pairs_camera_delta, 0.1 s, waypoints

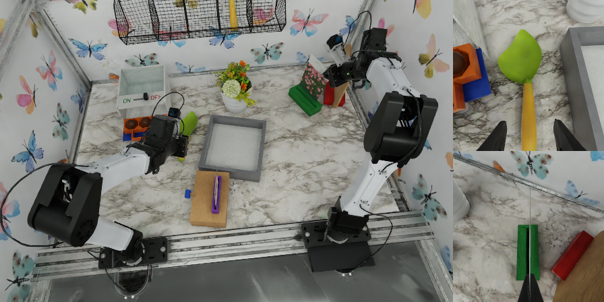R 345 -263 917, -33 -16 93, 87 -44 23, 0. L -161 -37 915, 17 -22 96, 97 18 -14, 49. Camera 860, -3 -51 -86

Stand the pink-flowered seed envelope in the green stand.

R: position x=-2 y=+2 z=+3 rotation rx=-0.4 ry=-0.4 rz=+0.0 | L: position x=+0 y=-1 z=+0 rotation rx=+0.3 ry=-0.2 rz=-0.1 grip=+1
